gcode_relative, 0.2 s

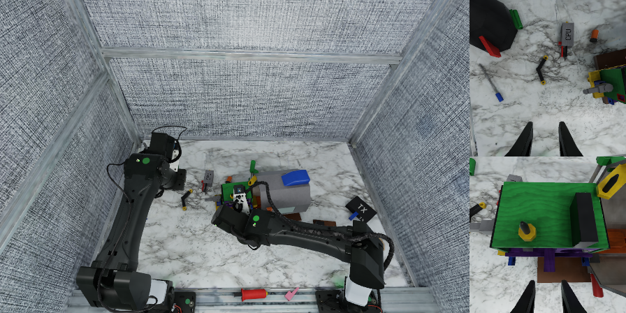R 262 57 148, 69 6 -72, 11 -99 3, 27. L 316 272 254, 40 -4 -91, -10 -99 0, 27. Camera -92 98 900, 63 -3 -78, -1 -100 3

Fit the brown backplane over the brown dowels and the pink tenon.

T1 G91 G1 X0.0 Y0.0 Z0.0 A0.0 B0.0 C0.0 S27.7
T2 G91 G1 X0.0 Y0.0 Z0.0 A0.0 B0.0 C0.0 S27.6
